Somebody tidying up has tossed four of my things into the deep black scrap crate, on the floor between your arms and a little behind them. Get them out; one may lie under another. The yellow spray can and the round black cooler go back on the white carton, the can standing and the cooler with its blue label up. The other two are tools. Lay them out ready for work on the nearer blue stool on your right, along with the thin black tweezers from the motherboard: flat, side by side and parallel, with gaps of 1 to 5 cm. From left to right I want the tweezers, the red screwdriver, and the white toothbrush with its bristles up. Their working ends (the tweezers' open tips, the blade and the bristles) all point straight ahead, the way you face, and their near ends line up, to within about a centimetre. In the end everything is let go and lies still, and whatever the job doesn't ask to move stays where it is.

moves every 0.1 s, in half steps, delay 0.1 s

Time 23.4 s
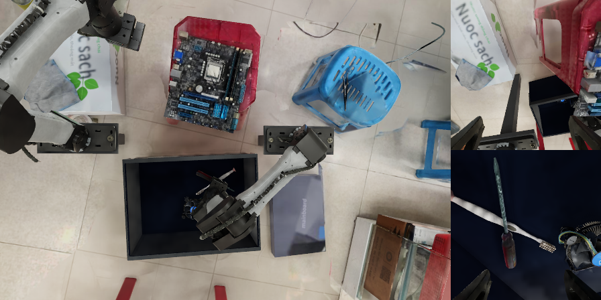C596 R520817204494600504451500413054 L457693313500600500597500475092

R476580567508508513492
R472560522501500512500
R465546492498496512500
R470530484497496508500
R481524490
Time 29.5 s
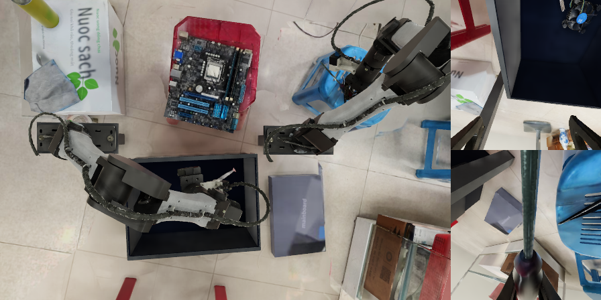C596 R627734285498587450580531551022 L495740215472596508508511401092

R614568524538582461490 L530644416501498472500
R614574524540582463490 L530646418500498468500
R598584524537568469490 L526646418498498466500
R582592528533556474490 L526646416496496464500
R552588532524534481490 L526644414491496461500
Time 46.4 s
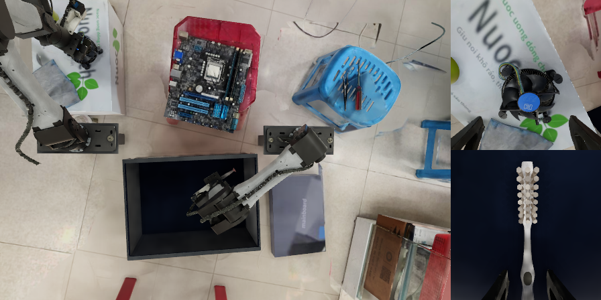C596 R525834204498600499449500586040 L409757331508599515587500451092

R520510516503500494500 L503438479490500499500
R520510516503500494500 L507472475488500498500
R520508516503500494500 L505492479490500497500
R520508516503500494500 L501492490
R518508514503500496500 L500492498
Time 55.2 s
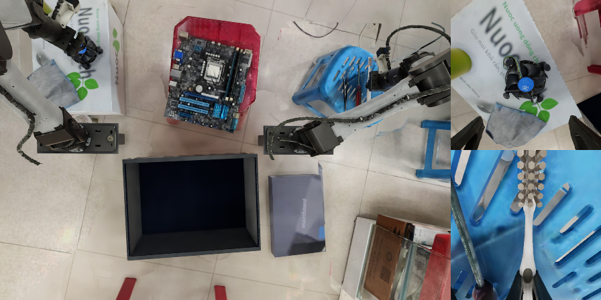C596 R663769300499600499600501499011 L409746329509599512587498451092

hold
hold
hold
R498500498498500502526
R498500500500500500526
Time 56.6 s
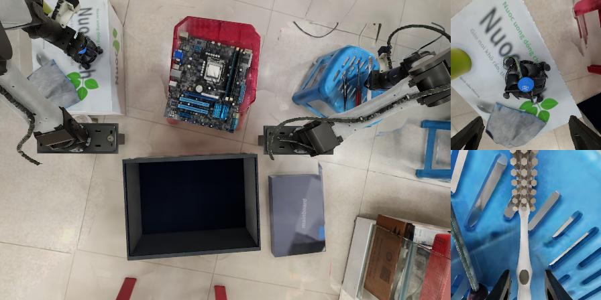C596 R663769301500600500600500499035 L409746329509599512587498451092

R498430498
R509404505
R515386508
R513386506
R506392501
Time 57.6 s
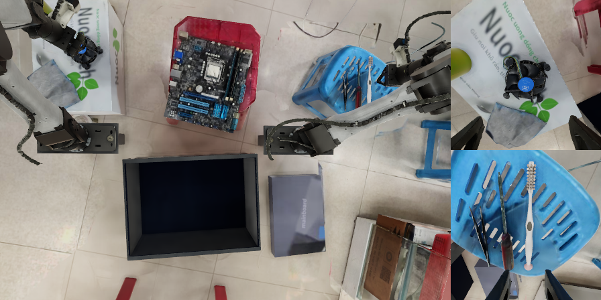C596 R662745300497600498600503499035 L409746329509599512587498451092

R513468506
R515468508501500494500
R517468508503500494500
R519470508503500494500
R515478506503500494500
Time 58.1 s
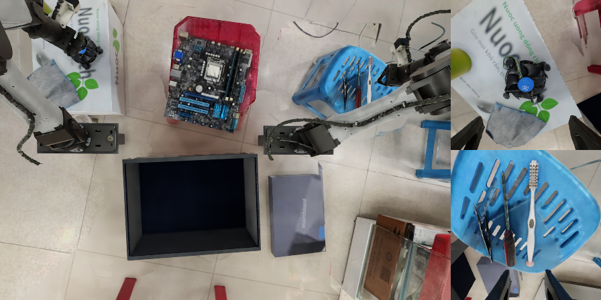C596 R662743300497600498600503499035 L409746329509599512587498451092

R509490505
hold
R500504498
R500504498
R500504498
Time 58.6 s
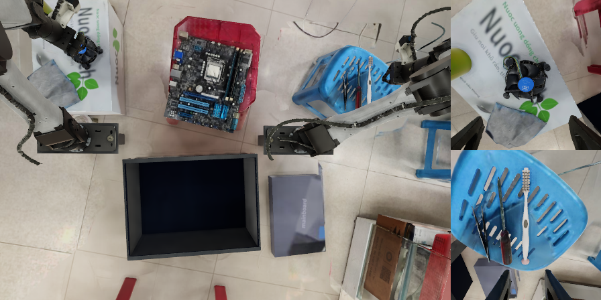C596 R663741301500600500600500499035 L409746329509599512587498451092

hold
hold
R498504498
hold
hold
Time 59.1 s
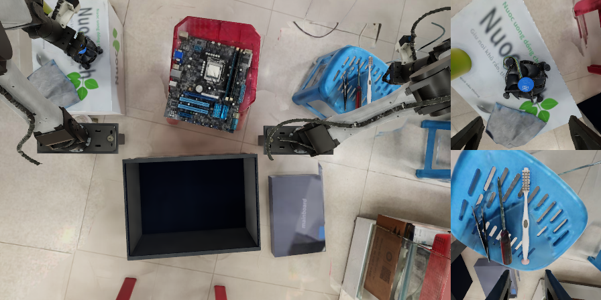C596 R663741301500600500600500499035 L409746329509599512587498451092

hold
hold
hold
hold
hold
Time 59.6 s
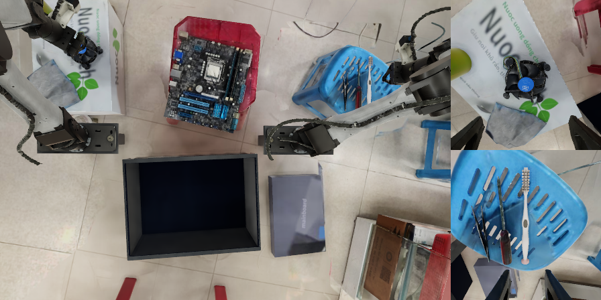C596 R664741301500600500600500499035 L409746329509599512587498451092

hold
R498504498
R498504498
R498502498
R496504499
R496502499
done
